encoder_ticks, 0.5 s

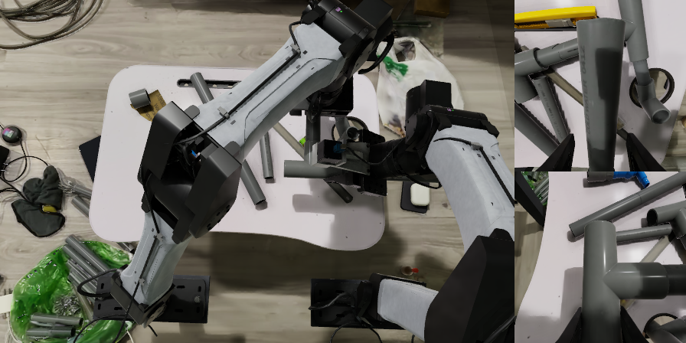R joints -9 85 49 -57 -40 -100, 231 -124 97, 4 64 -76, 100 -2 3, 32. L joints -41 128 117 -77 -2 -41, 339 -92 115, 7 0 -100, -2 -100 0, 49. Camera 53 -5 734, 26 2 -96, 3 -100 -2
1951,3018,2601,1394,1594,913,32,1576,3502,3384,1177,2021,1587,49

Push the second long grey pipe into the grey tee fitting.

1955,3020,2603,1367,1587,917,0,1579,3238,3012,1379,1820,1460,50
